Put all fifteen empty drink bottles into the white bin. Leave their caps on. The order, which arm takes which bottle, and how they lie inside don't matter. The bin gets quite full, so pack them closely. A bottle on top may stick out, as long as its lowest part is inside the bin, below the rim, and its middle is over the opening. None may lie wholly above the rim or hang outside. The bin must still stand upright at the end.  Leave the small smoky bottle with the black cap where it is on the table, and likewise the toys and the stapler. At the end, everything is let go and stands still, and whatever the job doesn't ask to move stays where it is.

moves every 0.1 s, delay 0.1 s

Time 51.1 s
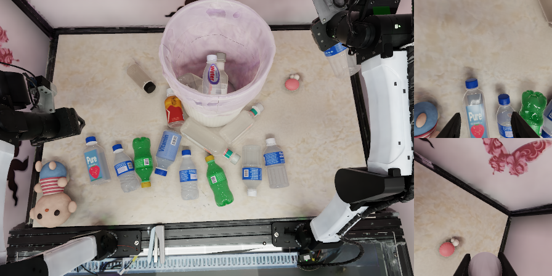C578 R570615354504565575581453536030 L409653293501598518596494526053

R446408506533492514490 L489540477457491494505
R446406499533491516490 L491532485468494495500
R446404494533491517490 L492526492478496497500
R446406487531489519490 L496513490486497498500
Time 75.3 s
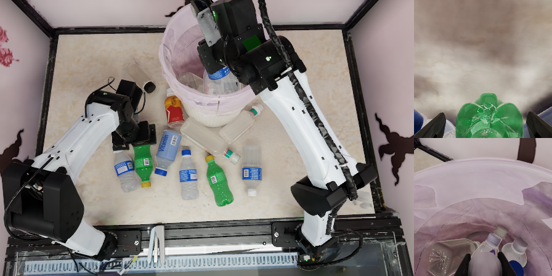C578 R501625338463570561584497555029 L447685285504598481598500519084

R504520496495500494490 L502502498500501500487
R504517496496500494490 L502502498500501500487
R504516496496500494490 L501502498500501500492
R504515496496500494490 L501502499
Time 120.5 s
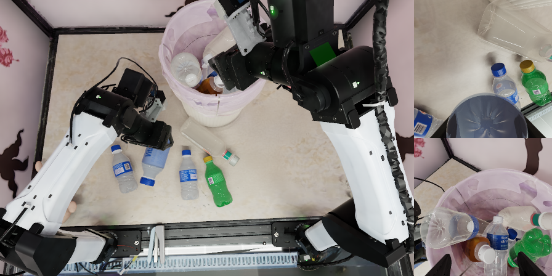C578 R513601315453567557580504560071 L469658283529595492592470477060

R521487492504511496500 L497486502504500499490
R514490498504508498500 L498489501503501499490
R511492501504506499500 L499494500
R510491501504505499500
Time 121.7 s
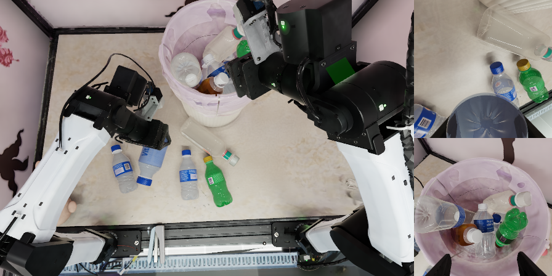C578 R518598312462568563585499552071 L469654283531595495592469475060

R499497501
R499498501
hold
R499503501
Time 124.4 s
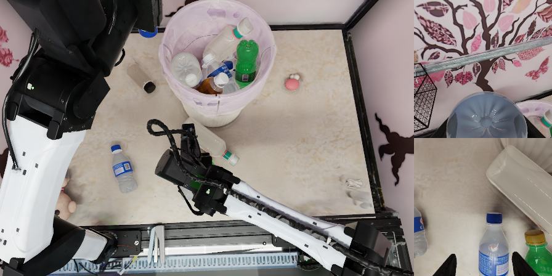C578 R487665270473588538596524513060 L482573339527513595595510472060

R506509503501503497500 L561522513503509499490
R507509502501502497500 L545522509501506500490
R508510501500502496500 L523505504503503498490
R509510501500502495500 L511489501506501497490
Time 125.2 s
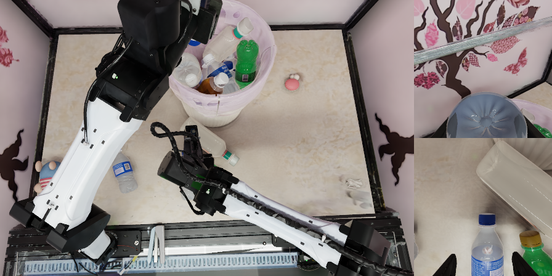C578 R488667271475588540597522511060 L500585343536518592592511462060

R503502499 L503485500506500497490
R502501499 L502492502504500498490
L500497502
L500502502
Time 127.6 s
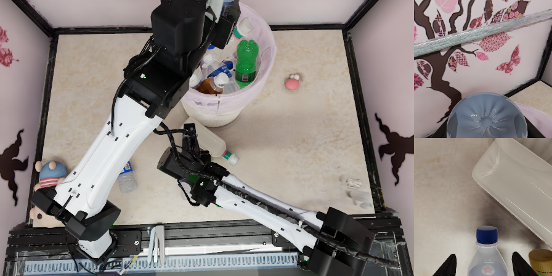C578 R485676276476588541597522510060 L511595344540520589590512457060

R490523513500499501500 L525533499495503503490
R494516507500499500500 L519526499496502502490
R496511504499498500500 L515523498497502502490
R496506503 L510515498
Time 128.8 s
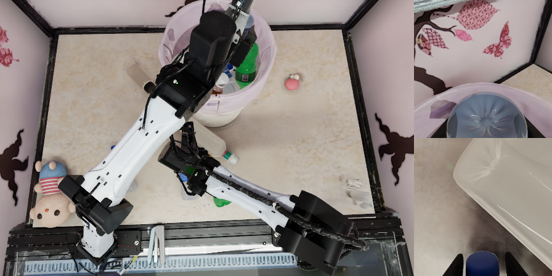C578 R484685279477589540597521510045 L520610344542529586587513453060

R498499501500499500460 L503499500500501499512
R499499501500500500472 L502499500500501499510
R499499501500500500472 L501496499
R500499501500500500472 L500493499
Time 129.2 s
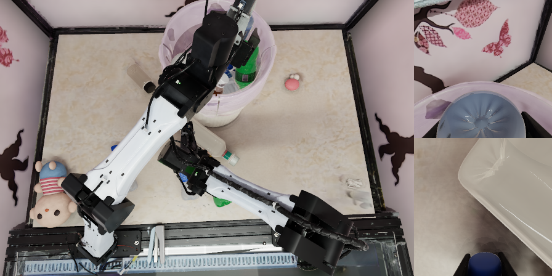C578 R484685279476589540597521511030 L521612344542530586587514452071

L500493499
R503500499499500498490 L500493498
R505500497499500497490 L499494498500500499500
R510495495498501495490 L499492494498502499500
R514490493497502494490 L499489490497503499500
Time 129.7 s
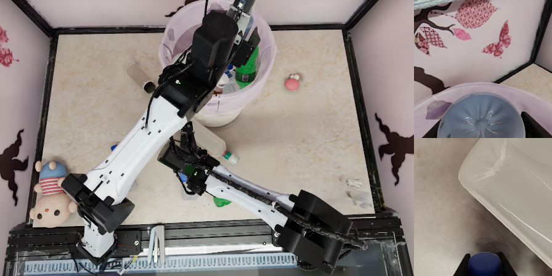C578 R484685279478589539597520511030 L521611344543529586587513452071

R513469488497503495490 L495477479496505499500
R511450484499504497490 L490466469494506499500
R501443482502502502490 L476458453490507501500
R492443480505500507490 L462447441487507501500
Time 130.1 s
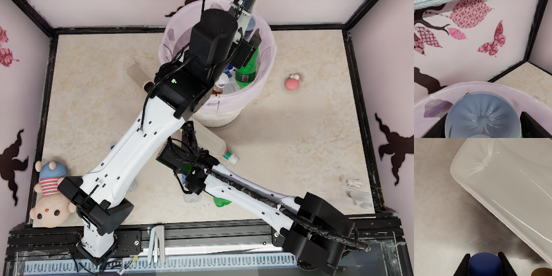C578 R486680277482592536598516509030 L521608341546533582585510448071

R494461484505500506490 L445454429482505504500
R500478491503501503490 L435468422477503507500
R505487498503503501490 L428490426475500510500
R505487500503503501490 L428505430473499511500
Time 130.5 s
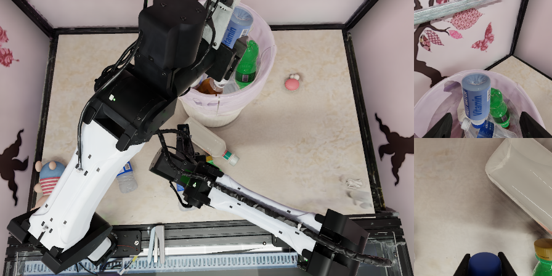C578 R483671272477590537597520512030 L509590321551542575581504442071

R505487501503503501490 L444506449481498508500
R505487500503503501490 L460499467490497505500
R504488500502502501490 L476498481495498503500
R502490500 L485500489497499502500
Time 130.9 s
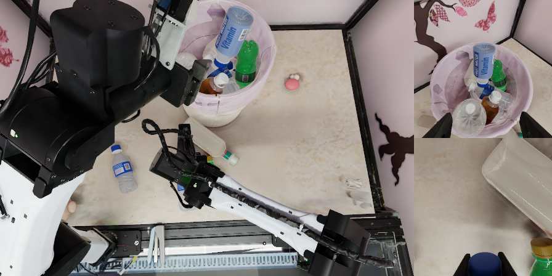C578 R484670273477589539597520511030 L494587307548554569582500443071

R501496499 L488501493497499501500
L489501494498499501500
L490500494
L490500494
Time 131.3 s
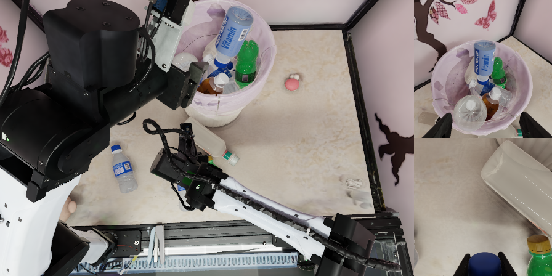C578 R485668273477589540597521510030 L493587307547555569582500443071

L491500494
L494501495
L498503498
L500505500
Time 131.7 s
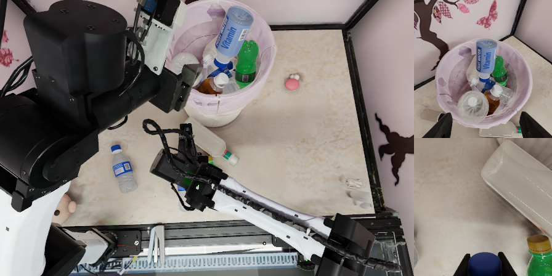C578 R485668273477589540597520510030 L491586305547555569583500444071

L501505501
L501503501
hold
hold
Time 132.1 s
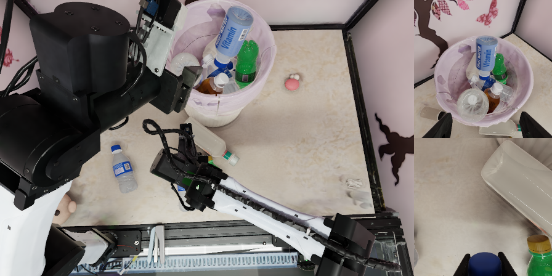C578 R485668273477589540597520510030 L491587305546557568583500444071

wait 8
L496503487494495498500
L491507474488490495500
L484508447483486493500
L478506425480485491500
L471505413480485490500
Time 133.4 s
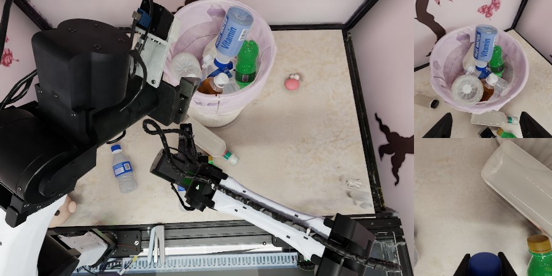C578 R485668273477589540597520510030 L489590296545562565586490450071

L464506413481484490500
L459518419480483493500
L457527425478483495500
L456540433477483498506
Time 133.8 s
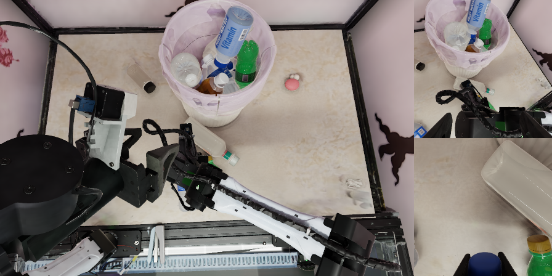C578 R485668273477589540597520510030 L479590263547567558588470464071

L455547438476483500506
L458557449477482504500
L462563459478481508500
L470571476482477512500
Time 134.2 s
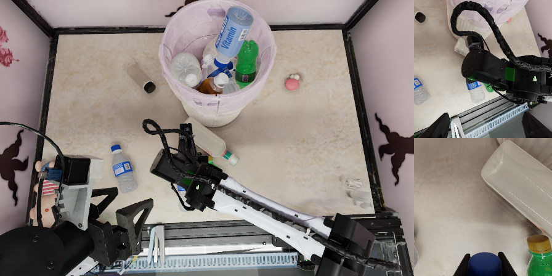C578 R485668273477589540597521510030 L467605243542578547591462482076

L475574487486474514500
L479578501493469515500
L480576510500466515500
L481573518509465512505
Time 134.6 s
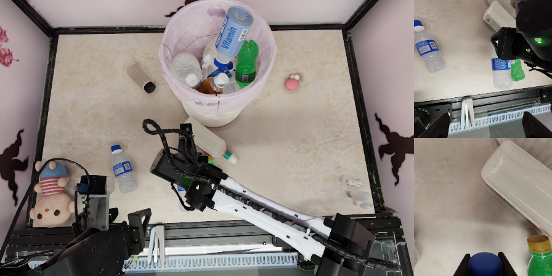C578 R484668273477589540597521510030 L461632239517590541597478508076

L482571523516464510505
R491489503504495503490 L476570522522468509500
R482478505507491505490 L471568521525471509500
R470453510513487510490 L465554512519482513500
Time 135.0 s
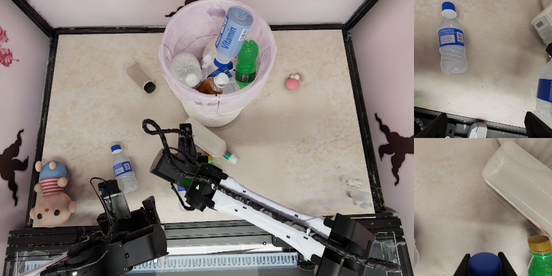C578 R483667273476588540597521512030 L454660242491585552593489534081

R461430513518485514490 L463541504512491516500
R465413519522488517490 L475518503508497512500
R473403523524492518490 L483504503506499509500
R488398530525497518490 L490495505505499507500
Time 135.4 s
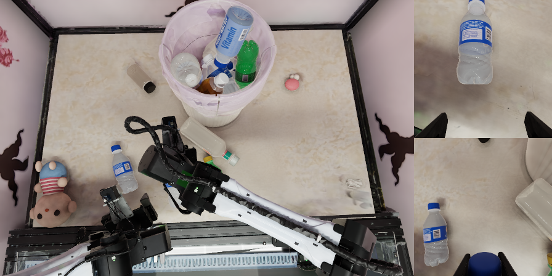C578 R472648277458577549591532528030 L448672242480581556591495541081

R498397536526501517490 L490494504504500507500
R510399539526505516490 L489494503504500508500
R519400542526508516490 L489494503504500508500
R528401541526511515490 L489495502503500508500
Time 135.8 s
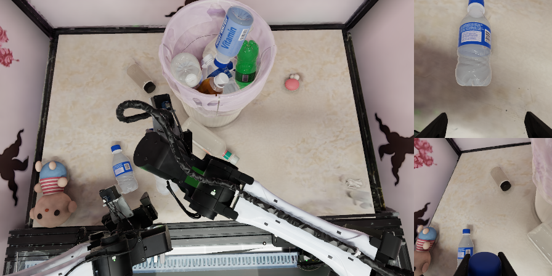C578 R471625285448559562585539535030 L448671242480579557591493541081

R533400539527512514490 L491496501501500506500
R542401537527514513490 L494497501500500504500
R549403536528516512490 L497498500
R557406534528518511490
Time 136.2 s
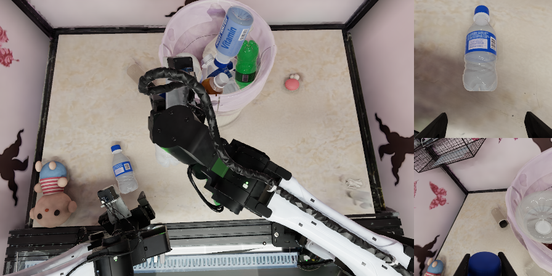C578 R480598299451535580584542534030 L445670243475577559591498541081

R562406532528520511490
R568408529529522510490 L502499500
R573409526530523510490 L502499500
R579420526530526508490
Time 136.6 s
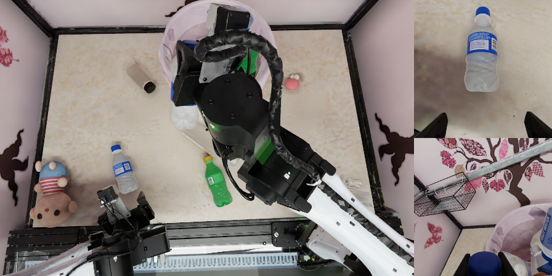C578 R498576311466511594587541527030 L445670243475577559591498541081

R582431526530528507490
R575467530524527502490
R565500533517525497490
R542525529506517494490
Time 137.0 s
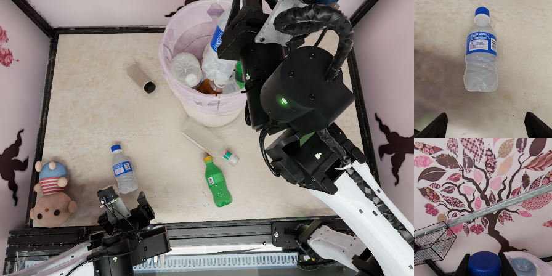C578 R518566322489490599591539514030 L445670243475577559591498541081

R524533523499510494490
R511518512500505497490
R504510506
R502503503
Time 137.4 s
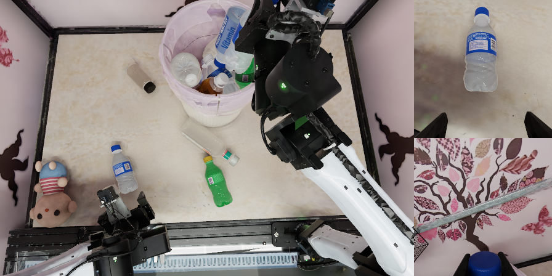C578 R526575329500491600594534503030 L445670243475577559591498541081

R502501502
R502501502
R502502502
R501502502
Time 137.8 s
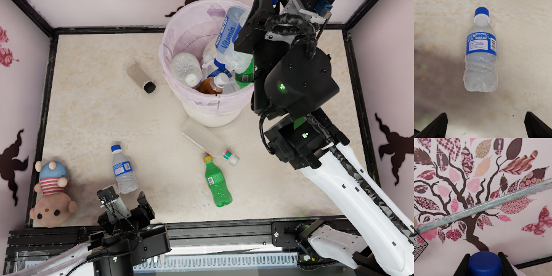C578 R526575329500489599594534504030 L445670243475577559591498541081

R501502501
R501501501
hold
hold
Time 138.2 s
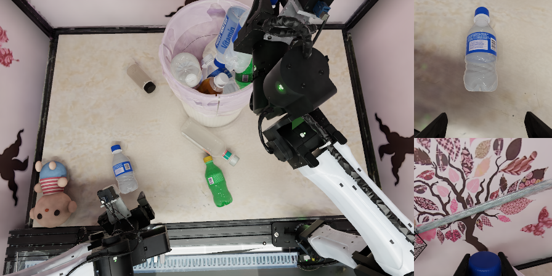C578 R526575329501489599594533503030 L445670243475577559591498541081

hold
R503507504499501498490 L508506507501506498500
R505513508499502496490 L516512515502511495500
R507530515496504493490 L511524527503512496500
R507543521493505490490 L502533535505510497500
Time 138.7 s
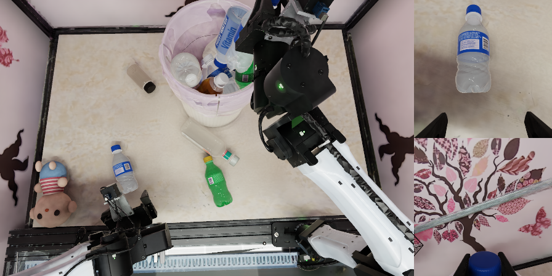C578 R528579331503490599595530500030 L447673246481578560593495536081

R506549521491504490490 L493534534504506499500
R506548519491504491490 L492531530504504500500
R506537513493503493490 L490523518502500500500
R505527510495502495490 L487518508500497502500
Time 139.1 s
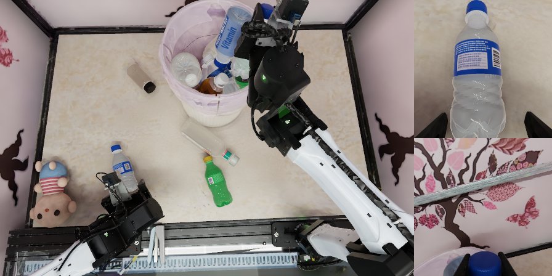C578 R530596338507501600598519493030 L440683254478577560593497537081

R504517506497501497490 L492511502
R503511504498501499490 L495508500
R501505502 L497506500500500500488
R499502501 L497505500500500500488
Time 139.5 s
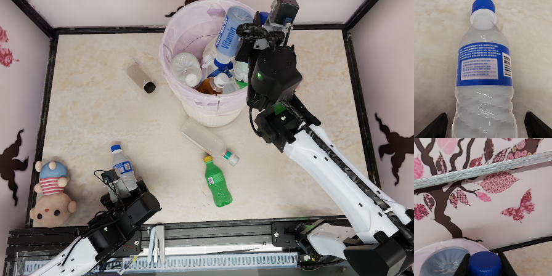C578 R531601340509504600598516491030 L439685254476577560592499539076

L497505500500500500494
L498504499
L499502500
hold
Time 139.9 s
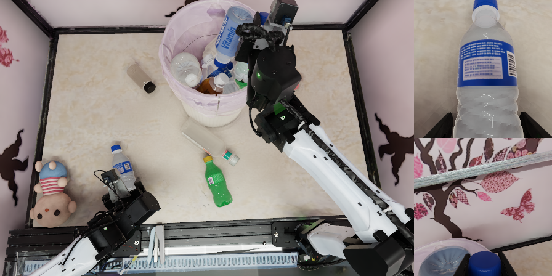C578 R531601340509504600598516491030 L438686254476577559592499539069

R499500500500500501514 L500500500500499499460
R500500500500500501512 L500500500500499500460
R500499499500500501511 L500500500500500500460
L500500500500500500460
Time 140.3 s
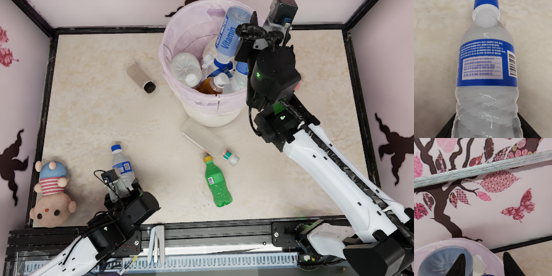C578 R531601340509504600598516491041 L438686254476577559592499539054

L500499500501500499460
L500500500500500500460
R499502500498499499500 L496500497499499502490
R499505500497499498500 L492500494497499504490
R496508499492495494500 L488494490495499506490
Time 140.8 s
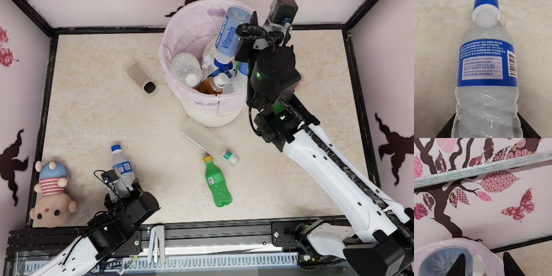C578 R531601340509504600598516491041 L438686254476577559592499539054

R492511499488492490500 L484488486494499509490
R487506493481485485500 L483467484493498509490
R482498487476478482500 L485448486494498508490
R476496472470471481500 L492429491498499504490
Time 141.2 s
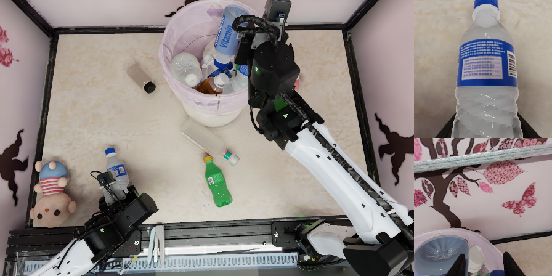C578 R529602339501517599600505498041 L435679251470578555591507540054

R474500459466467481500 L493425490500499502490
R476509441462464483500 L498439494502501499490
R479516429460464484500 L503452499504501497490
R485519421462466487500 L501474499
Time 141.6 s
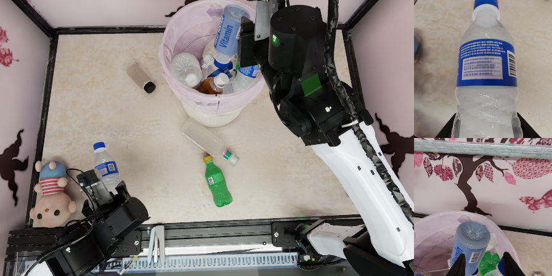C578 R523593328477541588596496527041 L437658251476577558592499540054

R490516418465468490500 L500486499
R495506439477478494500 L498493499
R497491462489486498500 L498493500
R498496480494492499500 L499493501
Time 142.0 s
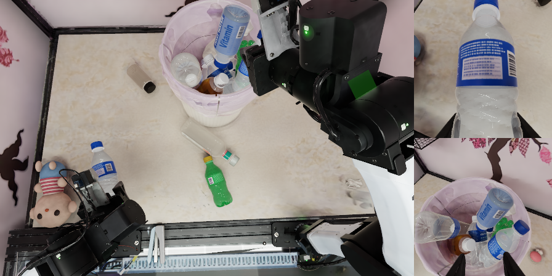C578 R522589311462558572588499547041 L437656251476578558592499540054

R498503488496495498500 L499493501
R498508492496496498500 L500493502
R498507494496496498500 L500495502
R497506494497496498500 L499497502
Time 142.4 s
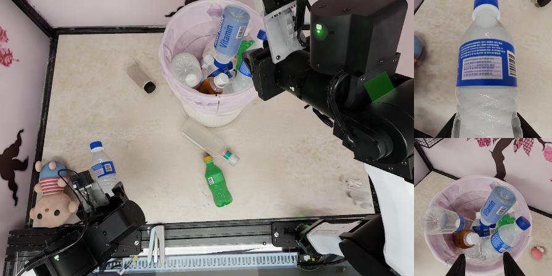C578 R522588310461559571587500549041 L437655251476577559592498539054

R497505494497496498500 L499498501
R498502495499497499500
R498500496
R499498498
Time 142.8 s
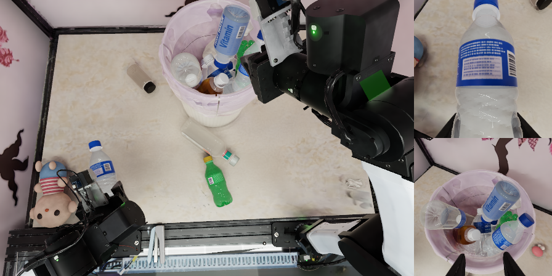C578 R521590309460562568586499551041 L437654251475576560592499540054

R499498498
R500498499
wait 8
R491501493497500505500
R482503486494500509500
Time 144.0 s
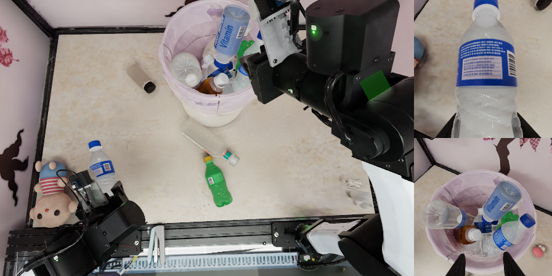C578 R521590309460562567586500552041 L437654251475576560592499540054

R467512470489498512508
R457518458486497513508
R455526449484497512510
R458530447483498510506
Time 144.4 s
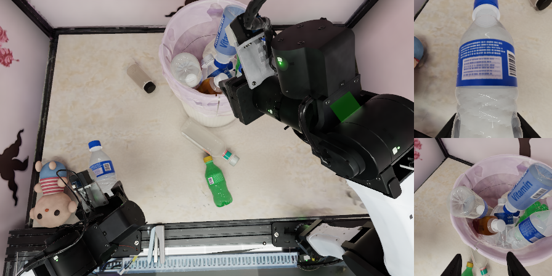C578 R508598295451567555581513557051 L437654251475576560592499540054

R467539453483501506509
R473546459483504502506
R482557466483507497510
R489564471484509494507
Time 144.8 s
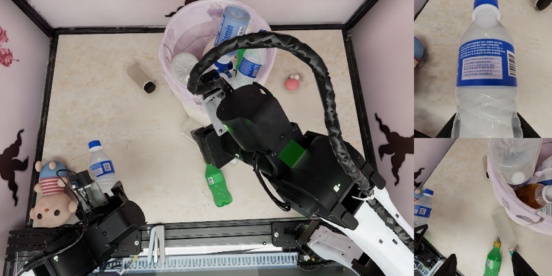C578 R499612279449576540579523557061 L437654251475576560592499540054

R499568475486512490509 L513492508501510501490
R505568478488514488506 L527483516503519502490
R512566479490515487509 L545464526507529504490
R517567480492516485507 L557451531510536505490
